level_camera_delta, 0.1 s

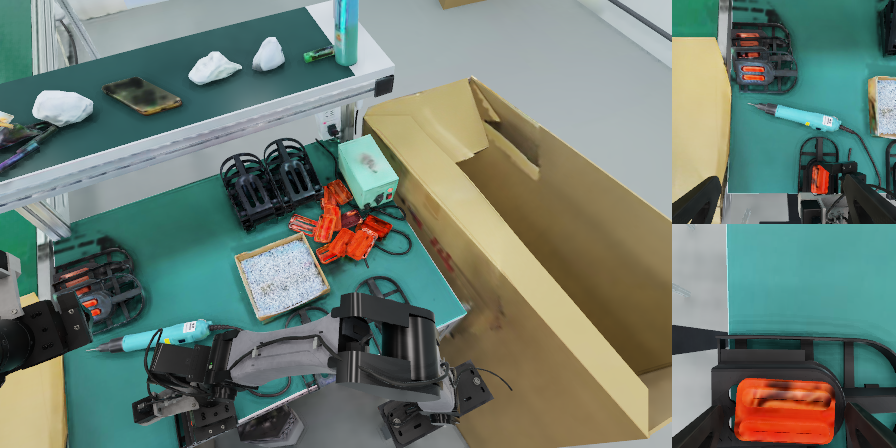R -251 779 92, -42 90 -16, -38 -2 92, 88. L -388 522 152, -18 89 43, 91 -1 41, 91. Camera 818, -1 85 52, 100 1 0

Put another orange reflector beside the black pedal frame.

R501465499500506501501 L500500500500500500501
